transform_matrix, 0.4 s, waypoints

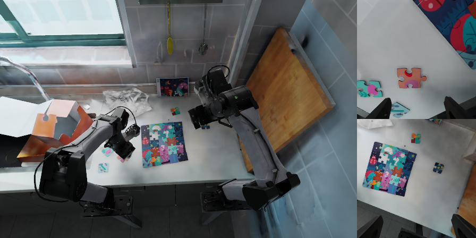R 246 -152 299, 40 17 -90, 37 -93 -1, 91. L 218 195 64, -1 0 -100, -64 -77 1, 70. Camera -163 -34 919, 54 -3 -84, -4 -100 1
right matrix: 0.836 0.370 0.404 0.246 0.330 -0.929 0.168 -0.152 0.438 -0.007 -0.899 0.299; gripper: 0.091
left matrix: 0.767 -0.642 -0.011 0.218 -0.642 -0.767 -0.004 0.195 -0.006 0.011 -1.000 0.064; gripper: 0.070

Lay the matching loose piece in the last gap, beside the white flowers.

right matrix: 0.836 0.370 0.405 0.246 0.330 -0.929 0.167 -0.152 0.438 -0.006 -0.899 0.299; gripper: 0.092
left matrix: 0.769 -0.640 -0.009 0.219 -0.640 -0.769 0.004 0.197 -0.010 0.003 -1.000 0.060
